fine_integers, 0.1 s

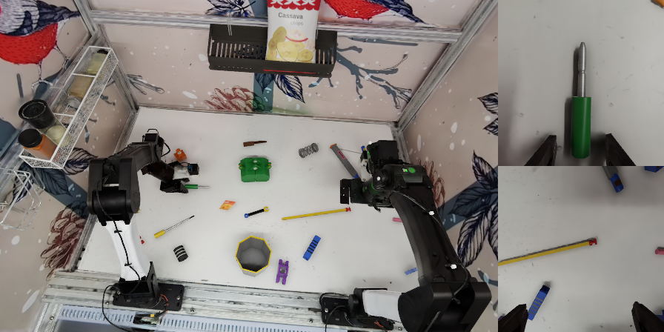R 285 -288 194, 26 0 -96, 0 -100 0, 89. L 373 273 15, 4 -49 -87, -100 -9 0, 40. Camera -92 14 935, 53 3 -85, 8 -100 1
28501,-28841,19408,31128,-72,4191,8940,37262,27270,1480,20309,-18523,5256,4033

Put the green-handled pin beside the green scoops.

28505,-28849,19431,31123,-70,4212,8940,37465,27219,1685,20271,-18507,5379,3963
